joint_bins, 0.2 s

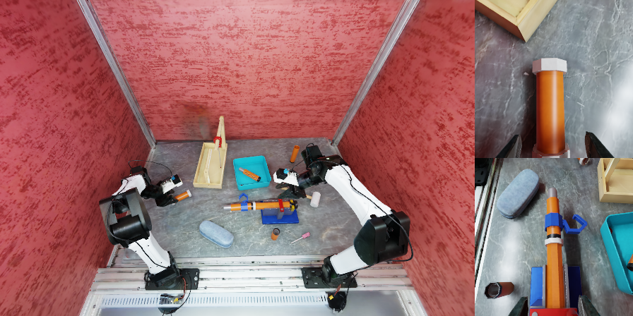R joints 12 89 79 -69 -46 -74, 273 -123 206, -2 72 -69, 100 2 -1, 42. L joints 25 104 67 -50 32 83, 336 359 57, 26 -47 -84, -87 -49 1, 52. Camera -116 51 888, 64 0 -77, -1 -100 0

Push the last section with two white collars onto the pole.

128 128 128 128 128 128 116 125 132 125 137 128 125 141
